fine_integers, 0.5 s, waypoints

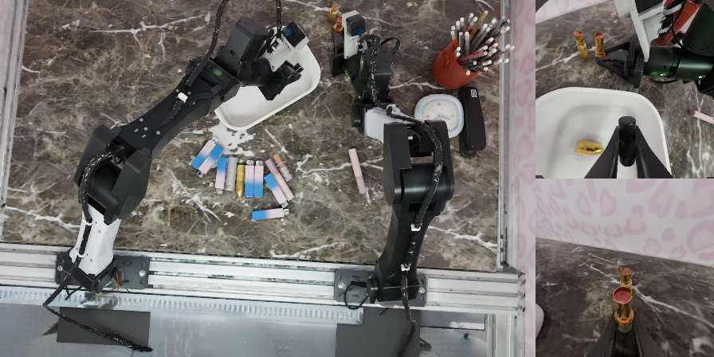R 568 -188 22, 86 37 -35, 39 -92 -1, 18. L 450 -87 70, 24 -71 -67, -80 -53 28, 19. Camera 130 -51 998, 10 0 -100, 6 -100 0
56782,-18795,2208,-23603,-4725,-16309,1841,45019,-8675,6971,22052,-10139,7483,1928

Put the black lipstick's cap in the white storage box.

57031,-19133,1476,-23706,-4617,-16260,0,45523,-8218,4187,22146,-10165,7659,3426
